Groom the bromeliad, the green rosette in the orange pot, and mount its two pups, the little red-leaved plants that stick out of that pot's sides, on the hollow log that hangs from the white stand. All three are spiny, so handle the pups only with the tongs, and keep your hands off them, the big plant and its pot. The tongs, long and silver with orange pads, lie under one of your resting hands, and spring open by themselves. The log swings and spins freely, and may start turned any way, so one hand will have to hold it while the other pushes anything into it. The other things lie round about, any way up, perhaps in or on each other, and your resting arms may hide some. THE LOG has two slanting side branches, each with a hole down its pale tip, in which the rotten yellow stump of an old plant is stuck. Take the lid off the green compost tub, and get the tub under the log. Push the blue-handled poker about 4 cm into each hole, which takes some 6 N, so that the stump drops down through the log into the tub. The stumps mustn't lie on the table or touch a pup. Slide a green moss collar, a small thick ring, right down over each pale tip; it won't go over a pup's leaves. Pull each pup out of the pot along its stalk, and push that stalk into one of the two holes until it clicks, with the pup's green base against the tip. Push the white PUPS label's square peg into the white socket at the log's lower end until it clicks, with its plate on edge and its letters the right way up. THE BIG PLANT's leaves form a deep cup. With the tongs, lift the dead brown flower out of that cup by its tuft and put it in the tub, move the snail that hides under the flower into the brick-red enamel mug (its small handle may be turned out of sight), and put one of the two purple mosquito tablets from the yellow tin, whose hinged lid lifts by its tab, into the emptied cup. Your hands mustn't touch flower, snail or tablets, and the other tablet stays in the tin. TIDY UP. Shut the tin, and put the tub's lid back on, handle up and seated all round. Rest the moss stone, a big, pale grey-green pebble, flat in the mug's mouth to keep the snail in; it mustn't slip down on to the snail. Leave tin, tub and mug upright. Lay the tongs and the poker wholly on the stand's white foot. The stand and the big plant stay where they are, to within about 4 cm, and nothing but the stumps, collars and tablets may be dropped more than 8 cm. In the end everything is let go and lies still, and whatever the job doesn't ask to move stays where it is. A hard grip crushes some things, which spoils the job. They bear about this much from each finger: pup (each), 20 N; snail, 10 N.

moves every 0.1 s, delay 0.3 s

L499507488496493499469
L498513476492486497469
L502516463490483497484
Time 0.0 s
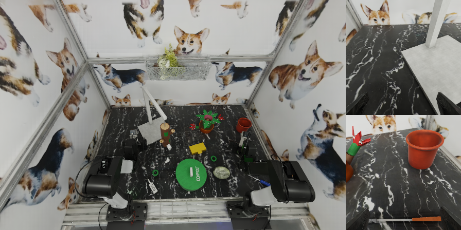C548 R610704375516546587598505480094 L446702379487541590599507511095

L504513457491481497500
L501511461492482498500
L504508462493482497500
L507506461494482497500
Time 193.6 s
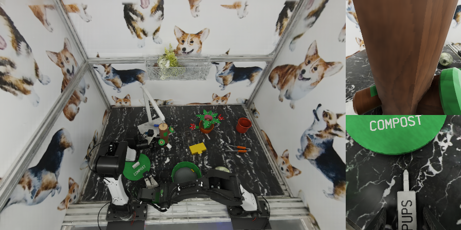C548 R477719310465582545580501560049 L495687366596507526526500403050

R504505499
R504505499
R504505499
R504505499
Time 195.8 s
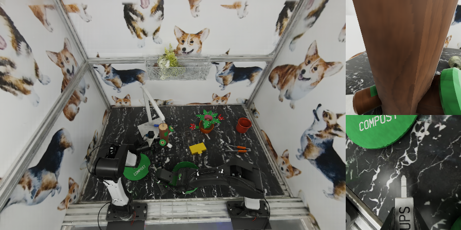C548 R489711313452586518576530558023 L495687366592507540540499408050

R503437512488495531490
R504436512489494531490
R505436512489495530490
R505435513489495530490
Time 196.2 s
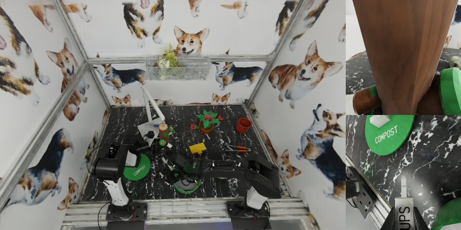C548 R496702318436577503568554550023 L495687366592507540540499408050

R506434512490495530490
R509435512490495530490
R510437514492495530490
R510440516494495529490
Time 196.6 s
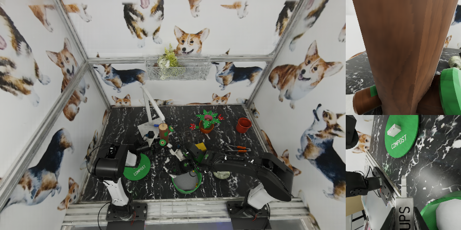C548 R502693323422562490555575537023 L495687366592507540540499408050

R509448517497496527490
R508455516498496526490
R507461516500495525490
R506466517501494525490
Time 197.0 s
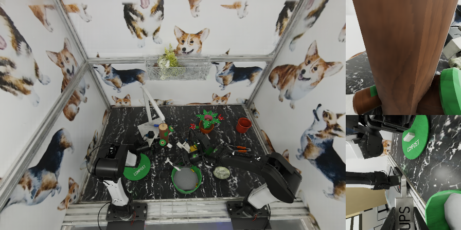C548 R508685329411542482538590522023 L495687366592507540540499408050

R507481520502495523490
R509492521501497521490
R508499520502498518490
R507499520503498517490
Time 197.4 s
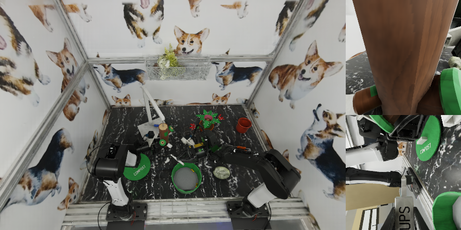C548 R512681334406523477521597512023 L495687366592507540540499408050

R505496519505498516490
R504494517506499514490
R502487512508499512490
R499485512509500510490
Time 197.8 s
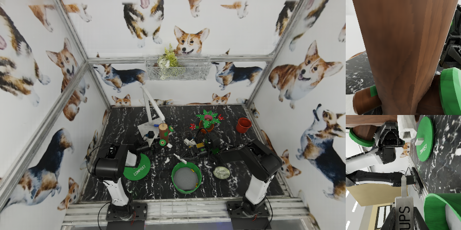C548 R516691340404511475511599499023 L495687366592507540540499408050

R497487512509501508490
R496491514508502507490
R495492516507502506490
R494488517508502506490
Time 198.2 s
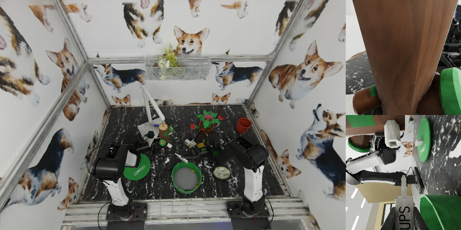C548 R518695342404504473505600495023 L495687366592507540540499408050

R492484517509503506490
R490483516510503506490
R489484516510503505490
R488485516510503505490
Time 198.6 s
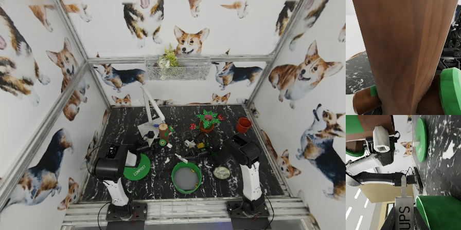C548 R518698343404502473505599491023 L495687366592507540540499408050

R490485515509503505490
R491486513508503504490
R492486511508503504490
R492485511509503504490
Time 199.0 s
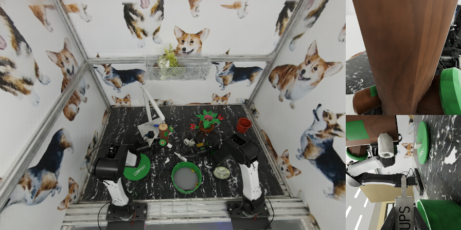C548 R517697345404502473504600493023 L495687366592507540540499408050

R492485511509503504490
R492485511509503504490
R494487508508503504490
R496490504506502503490
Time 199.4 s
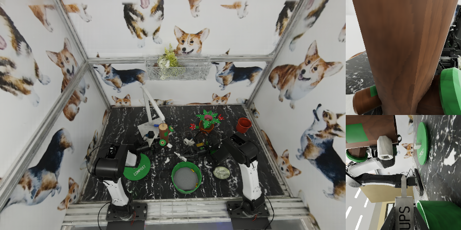C548 R516697346404502473504600492023 L495687366592507540540499408050

R497492502505501502490
R498493501504500502490
R499494501503500502490
R500495500
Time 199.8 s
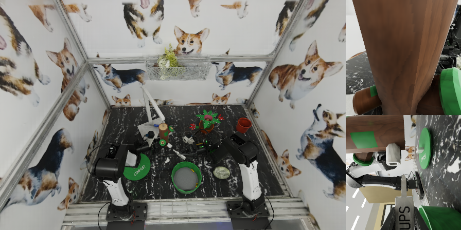C548 R515696348403501475502600497023 L495687366592507540540499408050

R500496499
R501498500
R501498500
R500499499
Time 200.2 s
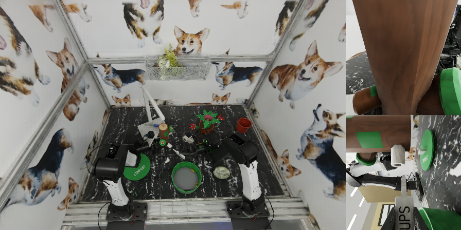C548 R515694348403500475500600500023 L495687366592507540540499408050

R500499499
R501497501
R501495503
R500494505
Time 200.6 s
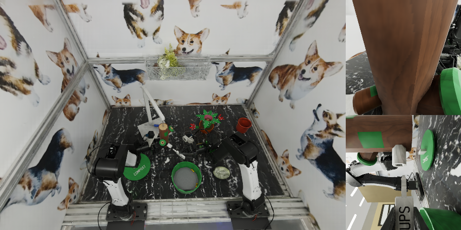C548 R515694348403500475500600500023 L495687366592507540540499408050

R498495507
R497499506
R497503505497500498490
R498505503497500498490
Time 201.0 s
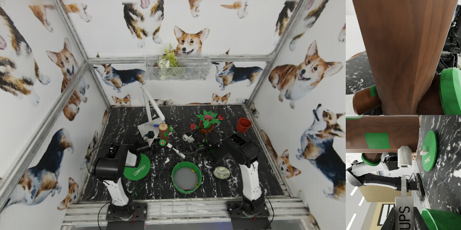C548 R514692349403499475499600501023 L495687366592507540540499408050

R499505502497500498490
R499505501
R499505501
R499505501
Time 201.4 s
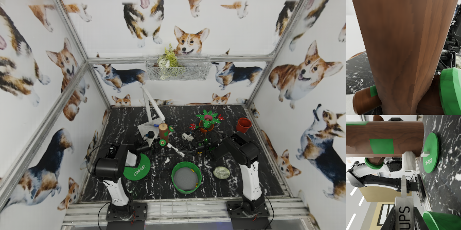C548 R513691350403499475499600502023 L495687366592507540540499408050

R499504501
R499504501
R500504500
R500503500
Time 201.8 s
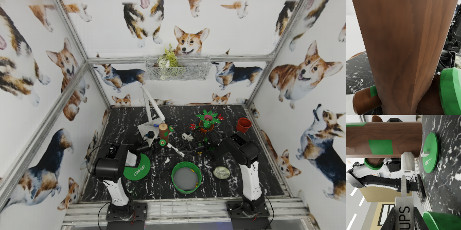C548 R513691351403499475499600501023 L495687366592507540540499408050

R500502500
hold
hold
R499503501
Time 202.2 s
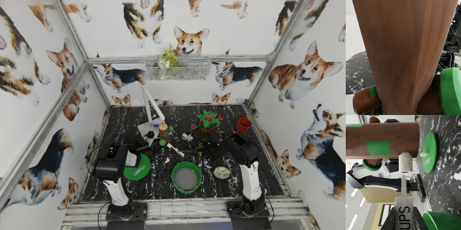C548 R513692351403500475500600499023 L495687366592507540540499408050

R498505502
R496504503
R494505505
R493507505
R493508505
